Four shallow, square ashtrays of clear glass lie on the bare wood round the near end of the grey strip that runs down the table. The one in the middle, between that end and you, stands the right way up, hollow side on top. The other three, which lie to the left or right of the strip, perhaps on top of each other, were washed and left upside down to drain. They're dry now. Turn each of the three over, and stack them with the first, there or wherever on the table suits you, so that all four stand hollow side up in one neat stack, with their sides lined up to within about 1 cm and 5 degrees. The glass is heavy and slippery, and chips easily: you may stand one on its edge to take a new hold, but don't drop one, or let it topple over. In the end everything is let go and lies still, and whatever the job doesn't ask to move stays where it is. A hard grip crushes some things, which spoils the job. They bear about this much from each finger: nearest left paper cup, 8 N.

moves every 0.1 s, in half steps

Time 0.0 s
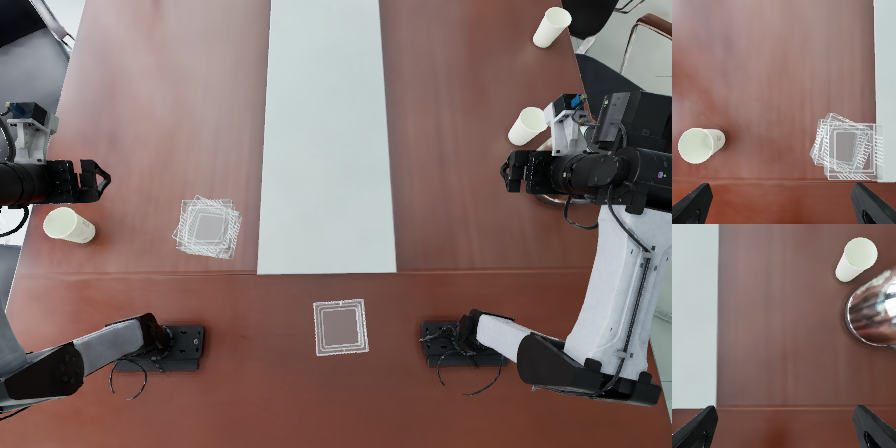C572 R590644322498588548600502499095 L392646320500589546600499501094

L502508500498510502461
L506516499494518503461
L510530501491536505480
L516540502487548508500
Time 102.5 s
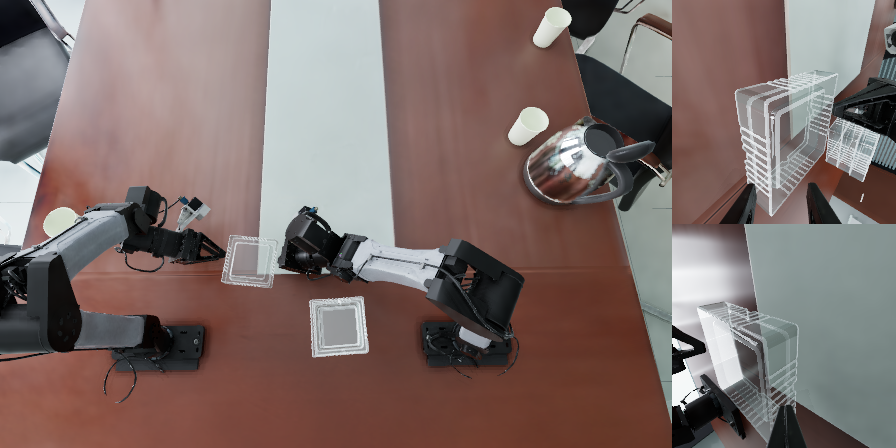C572 R471710296432573507572568491001 L438707299578562490561421494036

R505522493500500498505 L501522508
R505524491498500496505 L503522508
R505528489498500496505 L505526505
R507530489498500496505 L507526505
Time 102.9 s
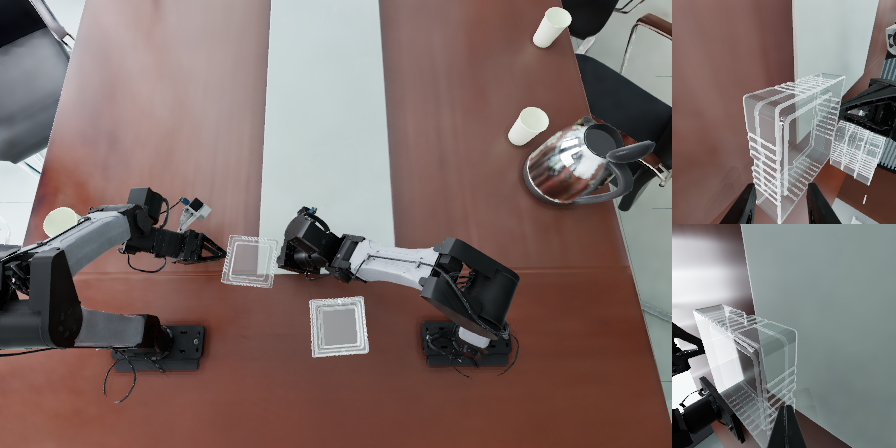C572 R470712297432573507572569491001 L438709299578562491561421493036

R507522489499500496505 L507520505
R509518491499500496505 L505514505
R511516491499500496505 L505510505
R511516491498500496505 L504508503
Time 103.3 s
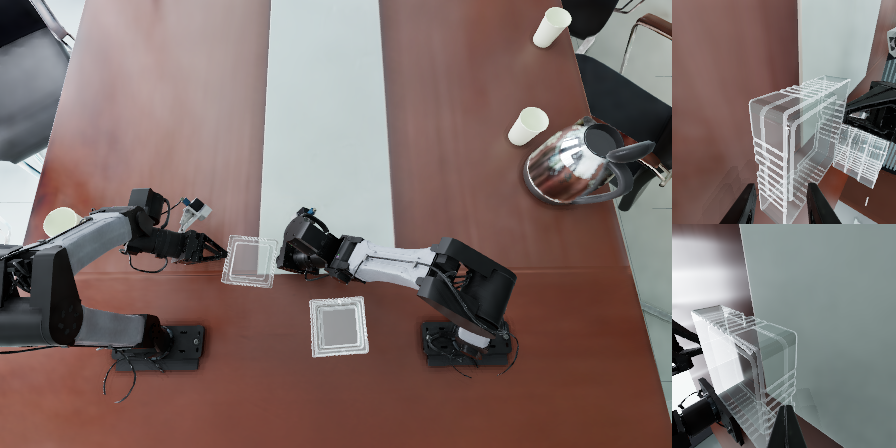C572 R469713297431572508572569492001 L438710300578562492562422493036

R511516491498498496505 L504508501
R513518488498498496505 L504508501
R511516491498498496505 L504508501
R507510491498498496505 L502504502
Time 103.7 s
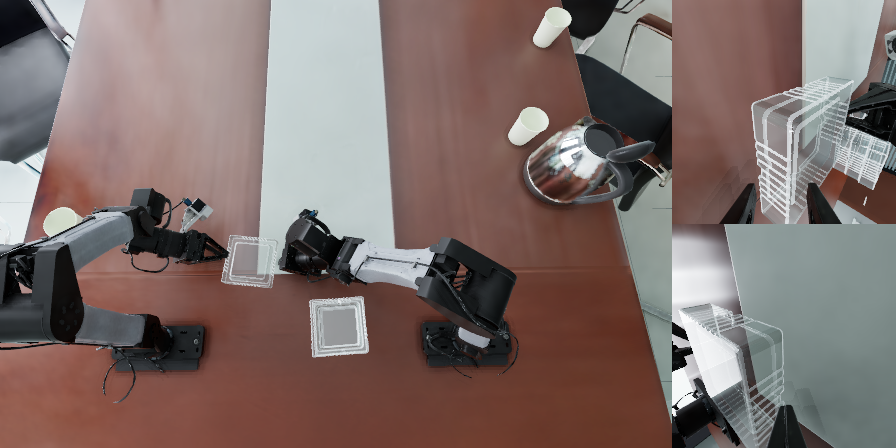C572 R471715296432573507573568491001 L439711300578562491562422494036

R501502496500498498505
R499500496500498500505
R500500498500500500505
R500500500500500500505
R494502499500500500505 L508500499
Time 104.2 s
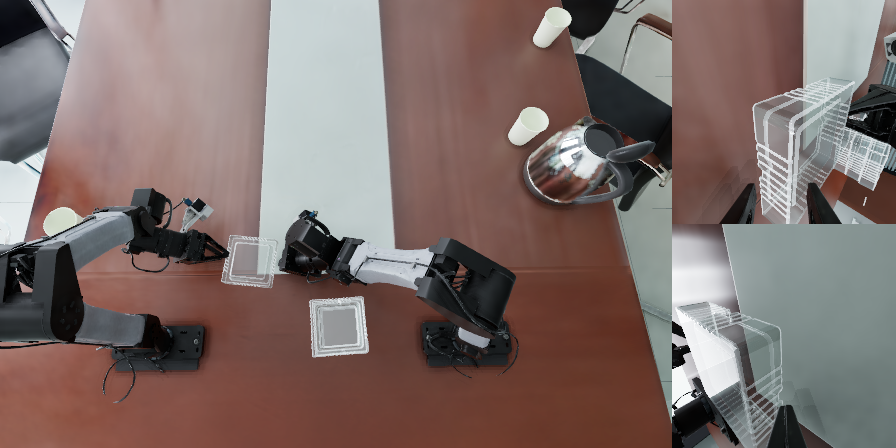C572 R470715296433574507573568491001 L439712300578562491562422494036

R488504502500500500505 L514502498
R480504503500500500505 L522500497
R472498506500500502505 L526498499
R465488511502502504505 L529494502
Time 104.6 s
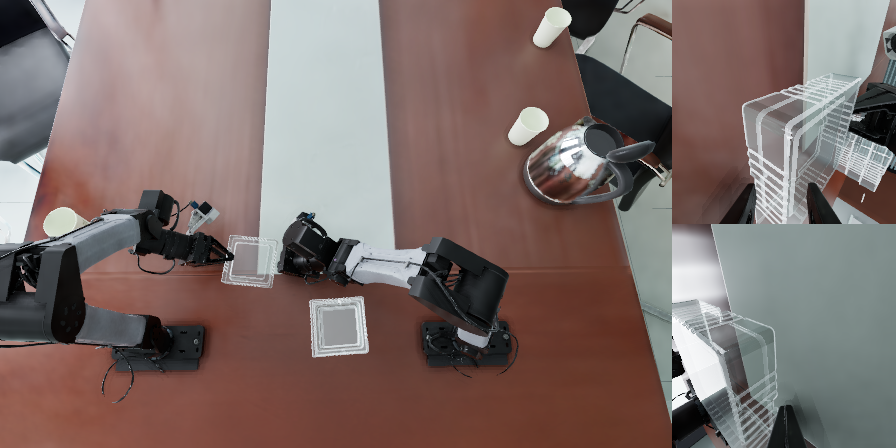C572 R469717295433574506574567492001 L442713298577562488562422495036

R467486510500502502505 L529488506
R473484510500502502505 L523482509506496497500
R469480510502502504505 L525478507505498495500
R469480510503502508505 L525468505507502491500
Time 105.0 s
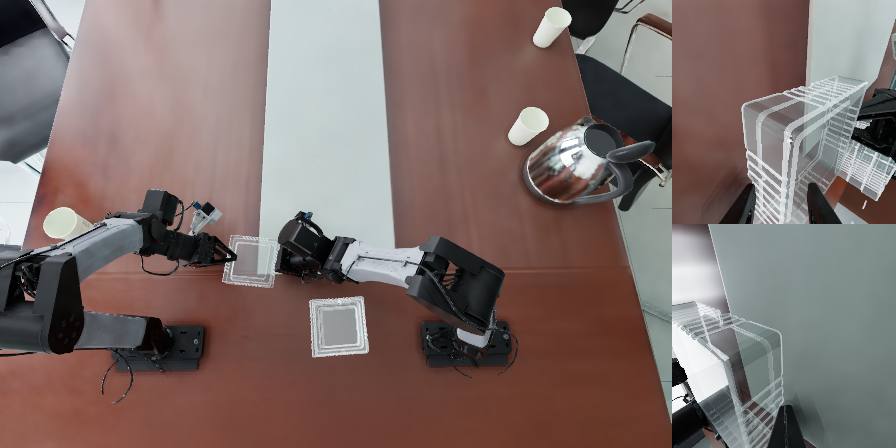C572 R469717295436577505576564490000 L443713298574566490566425497036

R469478510503502510505 L525456503506506487500
R469480508505500509505 L527448503507508493500
R469480508505500509505 L531440504510508501500
R469478510505500509506 L535432506511506509500
